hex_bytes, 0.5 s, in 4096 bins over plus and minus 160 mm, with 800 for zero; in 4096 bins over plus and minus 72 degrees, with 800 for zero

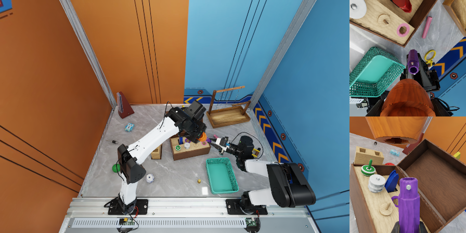R 199 721 429, -88 10 47, 38 -44 81, 19. L 129 625 401, 50 85 17, 55 -46 69, 51. Camera 879, -1 76 65, 100 1 0

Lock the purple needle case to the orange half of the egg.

800800800800800800FFF7E67D093F8007F285BDB2
